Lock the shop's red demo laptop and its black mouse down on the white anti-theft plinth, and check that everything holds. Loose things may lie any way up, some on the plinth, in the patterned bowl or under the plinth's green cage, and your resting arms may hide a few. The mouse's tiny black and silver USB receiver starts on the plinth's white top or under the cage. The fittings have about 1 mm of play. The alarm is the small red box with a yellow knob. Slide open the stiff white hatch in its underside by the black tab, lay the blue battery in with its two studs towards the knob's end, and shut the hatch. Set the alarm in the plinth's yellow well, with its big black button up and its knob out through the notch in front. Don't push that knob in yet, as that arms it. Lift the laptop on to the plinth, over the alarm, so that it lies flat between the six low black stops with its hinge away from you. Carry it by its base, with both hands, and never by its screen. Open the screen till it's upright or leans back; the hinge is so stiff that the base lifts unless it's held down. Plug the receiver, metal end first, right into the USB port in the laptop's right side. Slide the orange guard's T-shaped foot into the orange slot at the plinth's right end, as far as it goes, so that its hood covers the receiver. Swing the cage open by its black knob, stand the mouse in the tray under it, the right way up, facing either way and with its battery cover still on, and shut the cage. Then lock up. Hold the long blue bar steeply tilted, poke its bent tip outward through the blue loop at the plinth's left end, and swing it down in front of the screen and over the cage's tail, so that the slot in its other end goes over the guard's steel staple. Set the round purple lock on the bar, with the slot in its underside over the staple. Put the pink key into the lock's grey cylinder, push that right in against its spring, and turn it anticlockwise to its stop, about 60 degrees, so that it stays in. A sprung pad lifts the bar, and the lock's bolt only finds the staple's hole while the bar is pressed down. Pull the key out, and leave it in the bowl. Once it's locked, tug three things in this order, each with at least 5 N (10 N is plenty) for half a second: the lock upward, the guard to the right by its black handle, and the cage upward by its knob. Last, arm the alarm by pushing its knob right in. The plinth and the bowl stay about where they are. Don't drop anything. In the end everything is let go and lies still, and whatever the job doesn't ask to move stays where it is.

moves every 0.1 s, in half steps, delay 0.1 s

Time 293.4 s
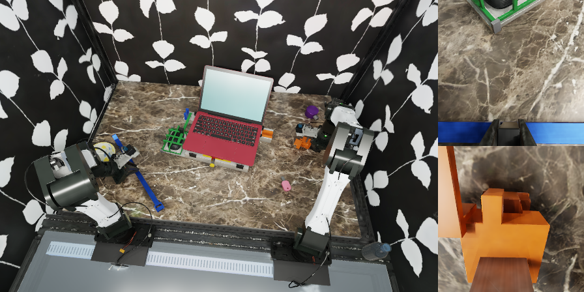C557 R609729391500600501548499588018 L420725363557571541560498420016

R500498500500500500483 L498500500500500502485
R490466503500496500490 L504454504
R478434506500494500490 L511408507
R457434514500488500490 L525388516498498498490
R438446521504482500490 L534386527498496496490
R425464520502480502490 L546406522491494491490
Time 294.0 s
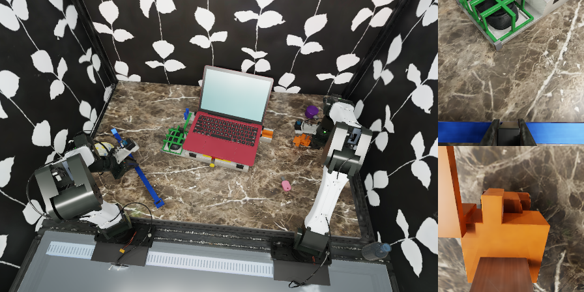C557 R604724393501600499543501590018 L423712366557571542559500419016

R447470512504486502490 L535440511487492491490
R451470518506486501490 L536442519489490491490
R452472522508486501490 L543436531491488491490
R442470527508484501490 L554426542493488491490
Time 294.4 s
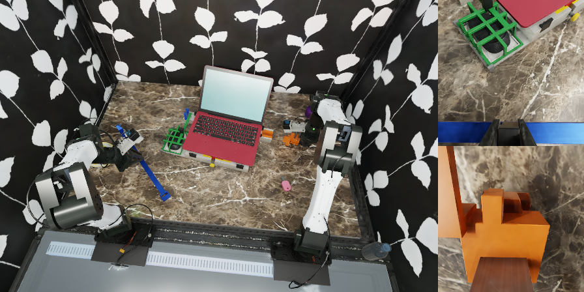C557 R595723394501600497535503594018 L431705366561571536560489421016

R452472524508486501490 L537434539498488494490
R452490522506488501490 L538438541498484494490
R457510518504492502490 L544440545495484492490
R455524520504494504490 L558432551495484492490
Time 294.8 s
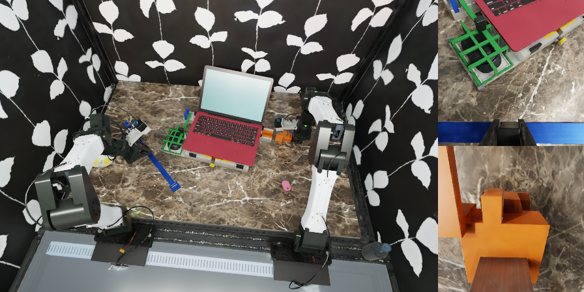C557 R586723397502600498527502596018 L440699369564570532561479424016

R467520519506496503490 L542436551503486494490
R479510516508500503490 L543442557503484494490
R491500513508502503490 L547448558499484492490
R497496508506504503490 L562442565499484490490
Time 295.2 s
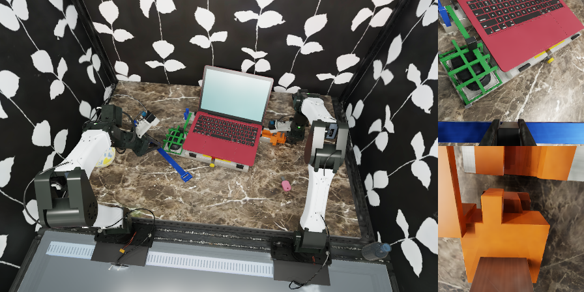C557 R582726398502600498524502597018 L449694373566569530563472428016

R499492508506504503490 L547446560503486492490
R499492508506504503490 L547444562505484490490
R499492508506504503490 L554444566503482490490
R499494506504504504490 L566440573503482488490
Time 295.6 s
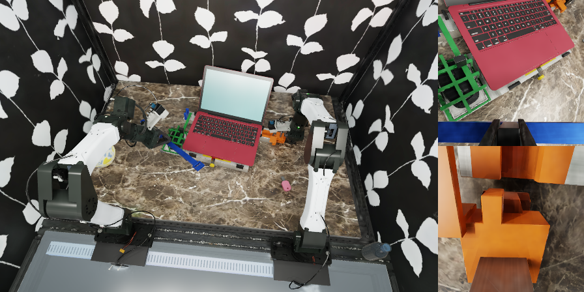C557 R582726399502600499524501597018 L458690378568568528564464433016

R496492504 L553442564507486489490
R498492502 L551440564507484489490
R498492502 L556438566507484487490
R500492502 L570434572505484486490
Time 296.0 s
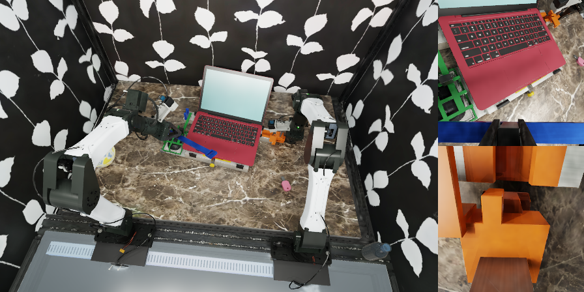C557 R581726399501600499525500597018 L467687383570567527566457438016

R500492502 L557440563509486487490
R500492500 L558438565509484487490
R500492502 L562436567507482487490
R500494500 L576428574507484485490
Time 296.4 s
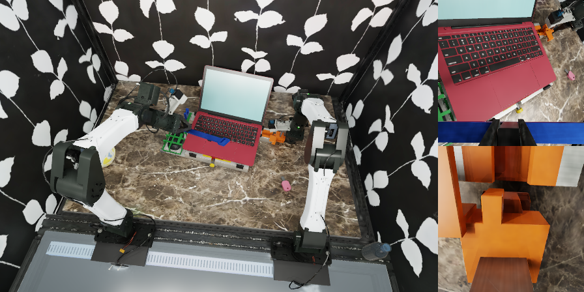C557 R581726399500600499526501597018 L477684388571565526566450444016

R500494502 L562434565511486487490
R500494500 L559438563511484485490
R500494500 L562440565507484483490
R500494500 L578436574506484481490
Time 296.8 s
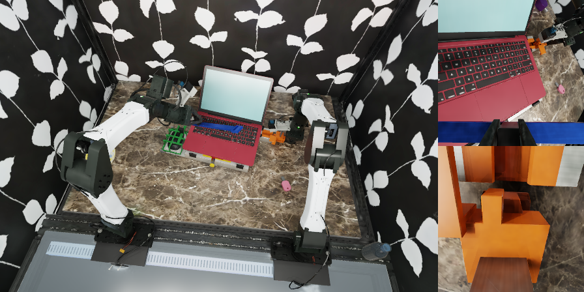C557 R581726399500600499526501597018 L487681393573563525566444450016

R500494500 L566440565511486483490
R500496500 L565444563511484483490
L561448561511484483490
L566448567511484483490
